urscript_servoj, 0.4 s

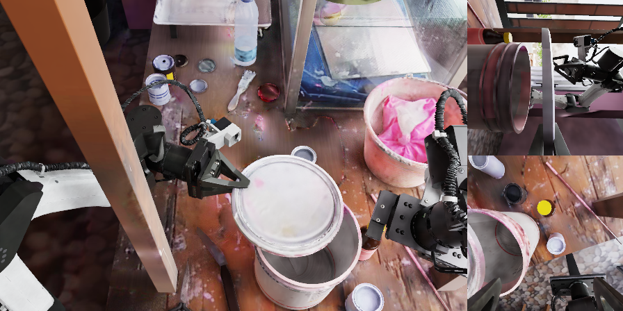R joints 15 74 89 -90 0 24, 225 -250 270, 24 7 -97, -16 -98 -11, 94. L joints -24 96 46 49 73 -91, 274 10 240, -13 -99 -1, 4 -1 100, 7. Camera -65 -57 865, 53 13 -84, 23 -97 0
servoj([0.2547, 1.2970, 1.5502, -1.5662, -0.0063, 0.4254]) # right
rq_move(0) # right
servoj([-0.4206, 1.6822, 0.7987, 0.8529, 1.2814, -1.5820]) # left
rq_move(235) # left

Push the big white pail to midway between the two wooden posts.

servoj([0.2570, 1.2871, 1.5531, -1.5512, -0.0033, 0.4269]) # right
rq_move(1) # right
servoj([-0.4294, 1.6761, 0.8064, 0.8366, 1.3078, -1.5575]) # left
rq_move(255) # left
